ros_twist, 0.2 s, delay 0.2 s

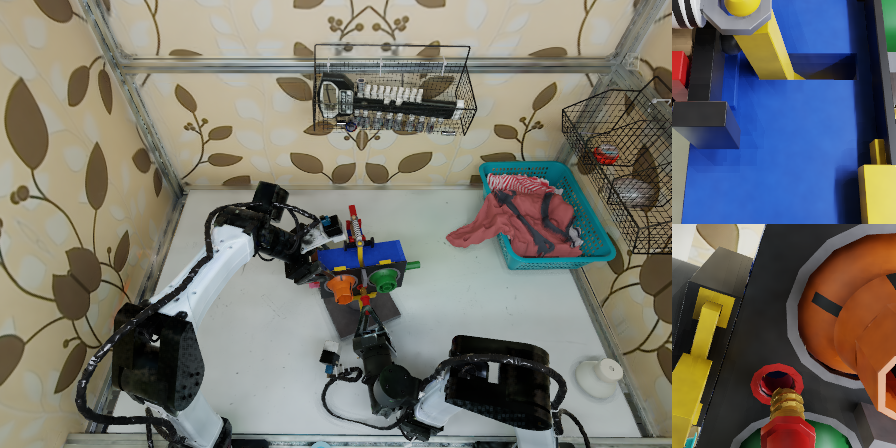R 253 1 137, 99 14 3, -8 33 94, 15. L 337 89 201, 12 -70 -71, -99 -17 0, 65. Camera -120 54 893, 63 2 -78, 1 -100 -2

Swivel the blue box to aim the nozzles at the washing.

right_twist: {linear: {x: -0.003, y: 0.003, z: -0.002}, angular: {x: -0.01, y: 0.01, z: -0.01}}
right_gripper: {position: 0.000}
left_twist: {linear: {x: 0.000, y: 0.000, z: 0.000}, angular: {x: 0.00, y: 0.00, z: 0.00}}
left_gripper: {position: 0.063}
